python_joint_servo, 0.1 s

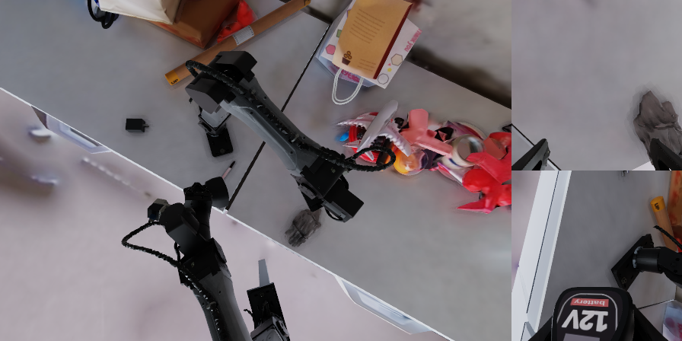R joints 108 91 53 -9 11 -53, -95 100 113, -2 70 -72, 41 66 63, 56. L joints -57 102 82 -66 -10 -65, 213 42 116, 18 5 -98, 16 -99 -2, 90. Camera 47 3 812, 5 16 -99, 96 -28 0
right.servo_j([1.877, 1.591, 0.928, -0.152, 0.194, -0.932])
right.gripper.move(0.056)
left.servo_j([-0.989, 1.780, 1.423, -1.148, -0.182, -1.141])
left.gripper.move(0.090)

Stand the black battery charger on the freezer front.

right.servo_j([1.886, 1.693, 0.946, 0.223, 0.066, -0.574])
right.gripper.move(0.016)
left.servo_j([-1.163, 1.986, 1.618, -1.169, -0.261, -1.443])
left.gripper.move(0.091)
